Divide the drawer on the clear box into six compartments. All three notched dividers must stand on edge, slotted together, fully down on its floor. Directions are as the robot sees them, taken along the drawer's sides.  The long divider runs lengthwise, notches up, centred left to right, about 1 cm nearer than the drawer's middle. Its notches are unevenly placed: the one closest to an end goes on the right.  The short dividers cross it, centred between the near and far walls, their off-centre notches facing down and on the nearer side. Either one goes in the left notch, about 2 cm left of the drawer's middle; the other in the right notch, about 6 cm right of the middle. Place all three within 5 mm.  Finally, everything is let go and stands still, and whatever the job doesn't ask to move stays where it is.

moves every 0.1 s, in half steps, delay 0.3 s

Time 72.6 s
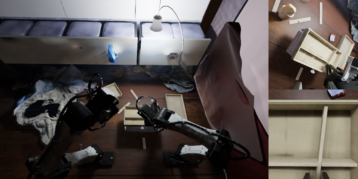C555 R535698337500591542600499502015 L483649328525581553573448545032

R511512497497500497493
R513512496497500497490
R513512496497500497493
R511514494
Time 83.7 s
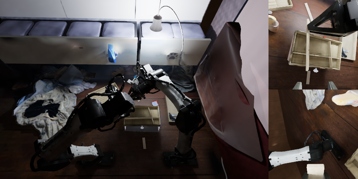C555 R496668353419546464545588513017 L495646328523579557591462515032

R500488506
R499494507
R499498504
R499500504
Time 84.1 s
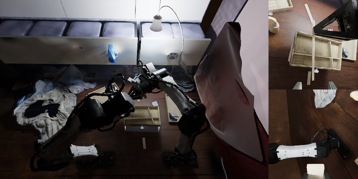C555 R497662351416542465539591516017 L495646328523579557591462515032

R499504504
R499504504
R499504504
R500504503
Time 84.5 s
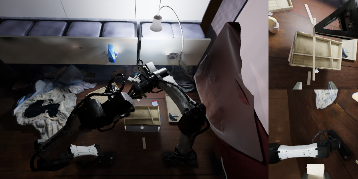C555 R497661351416542465538591517017 L495646328523579557591462515032

R500506503
R500506503
R500506503
R500504503
R500506503 L520500511504502493495
R500504503 L540500525508506486495
R500504503 L543530533508504489492
R499504501 L540560539506504494494
R499506501 L529578534500500500494
R499506501 L524574527499500499500
R499506501 L521554518499502496500
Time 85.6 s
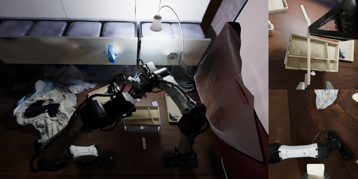C555 R497661351416542465538591517017 L498651331524577559591461513023

R500506500 L516536513500502494500
R500506500 L513514510501502493500
R500506500 L510508507501502493500
R500506500 L509506506
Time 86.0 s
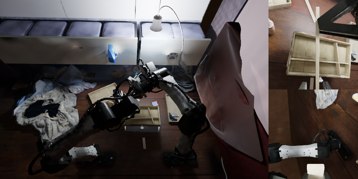C555 R497661351416542465538591516017 L499661333521579557593465514020

R500506500 L509508506
R500504500 L507508504
R500504500 L507508504
L506506503
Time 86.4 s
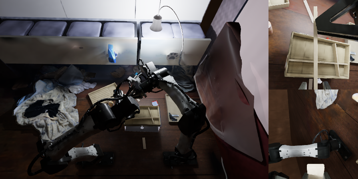C555 R497661351416542465538591516017 L500661333523578558592464513020

L503502503
hold
hold
hold
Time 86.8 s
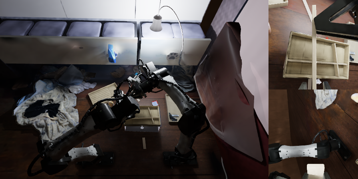C555 R497661351416542465539591516017 L500662334524578557592463513020

hold
hold
R500500500500500500490 L500502500499498501491
L500502500499498501491
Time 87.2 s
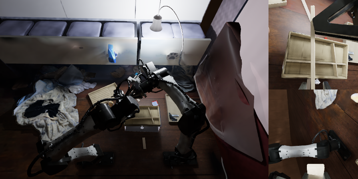C555 R497661351416542465539591516017 L500662334525578557592462513020

L500502500499498501488
L500502500499498501490
L500502500499498501494
hold
hold
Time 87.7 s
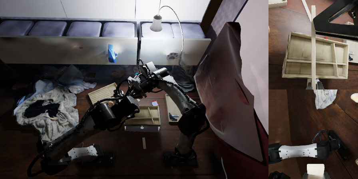C555 R497661351416542465539591516017 L500662334524578557592462513003

hold
R500500500500500500517
R500500500500500500517
R500500500500500500513
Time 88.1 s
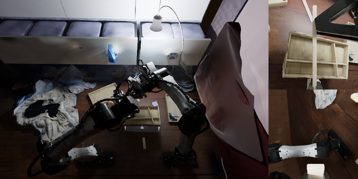C555 R497661351416542465539591516017 L500662334524578557592462513003

L497496500
L497494500
L497494500
R517506494499498493500 L497494500
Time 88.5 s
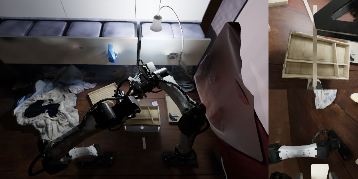C555 R497661351416542465539591516032 L501663334523579557592463514002

R534510491497496486500 L497494500
R552526509505504469500 L497496500
R565538530514514455500 L496496499
R574566519526522428500 L496474501508498494498
R576590502532528408500 L496452507513494487498
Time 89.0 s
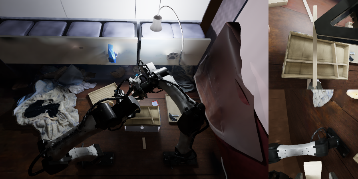C555 R500663351419546464544589514033 L501663334524579557592463514002

R589594478541538395500 L496402504521494473498
R600586464553544392500 L496364501528494463498
R613558476572552403505 L493370496526496464498
R620538500587558414505 L490398493521498470498
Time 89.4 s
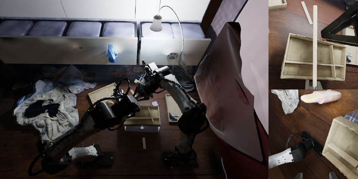C555 R510677351442578477577562515033 L501657335526575561590458514002

R613522510588554435505 L491452494510500484498
R599510510584546451500 L499484496503500494498
R574498513568532471500
R551490514554522485500
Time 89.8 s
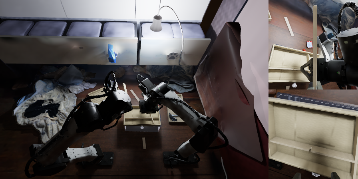C555 R526688340484598509598514513038 L499638334537561570580441509003

R529484522540516494500 L503498500
R516482521530512498500 L506498500
R507482521521508501500 L506498500
R506484517517506503500 L506498500
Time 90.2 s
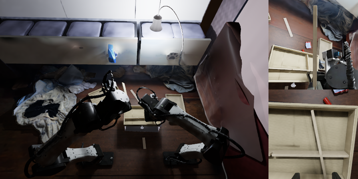C555 R535690337500595532600498506039 L499638334537561570580441509003

R506484514516504501500 L504498501
R504484513516504501500
R504486510513504501500
R501490507509502503500
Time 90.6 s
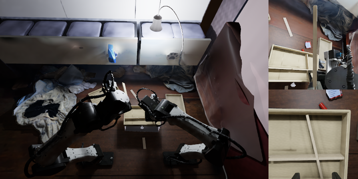C555 R535689339501593536600497503039 L499638334537561570580441509003

R501496504
hold
hold
hold
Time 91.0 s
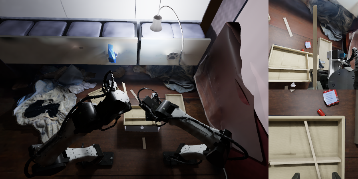C555 R536688340501591541600498502039 L499638334537561570580441509003

hold
hold
hold
hold
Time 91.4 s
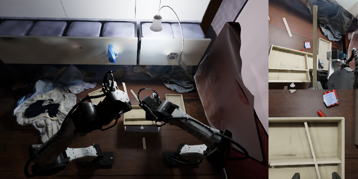C555 R536688340501591541600498502039 L499637334538561570580440509003

hold
R487502513503496503500
R475504529506490508500
R478520548506492506505
R487536562503496503505
R495550559497500500505
